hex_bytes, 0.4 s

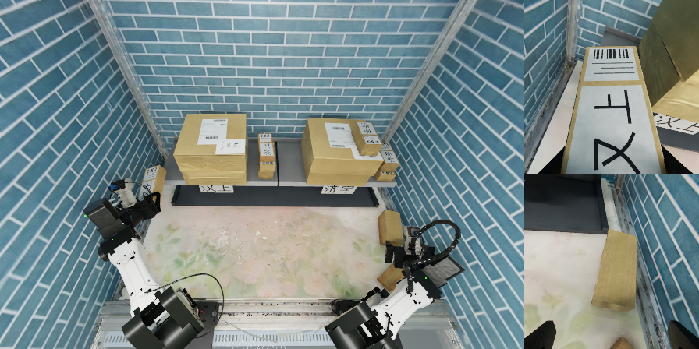R 517 742 298, 24 52 82, 96 -24 -14, 93. L -377 620 409, 3 37 93, 94 -32 9, 62. Camera 881, 1 77 64, 100 -2 0

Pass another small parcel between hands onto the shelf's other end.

8208B29358076769C900B92A8BFC9182F754A97C65
